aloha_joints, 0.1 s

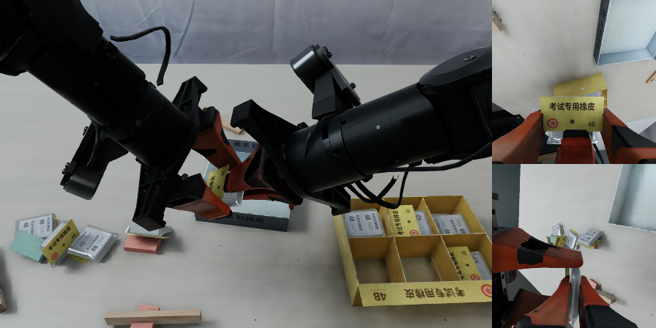R joints 28 94 -51 78 39 -30, 284 2 156, 20 77 -60, 5 -62 -78, 6. L joints -19 98 -68 -43 54 -82, 283 21 152, 3 -60 -80, 98 -15 15, 51. Camera -11 -12 476, 71 2 -71, 2 -100 -1
[-0.338, 1.707, -1.190, -0.744, 0.935, -1.432, 0.51, 0.480, 1.648, -0.896, 1.356, 0.689, -0.525, 0.06]

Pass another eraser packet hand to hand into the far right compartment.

[-0.306, 1.694, -1.176, -0.718, 0.953, -1.421, 0.82, 0.447, 1.624, -0.884, 1.323, 0.719, -0.518, 0.00]
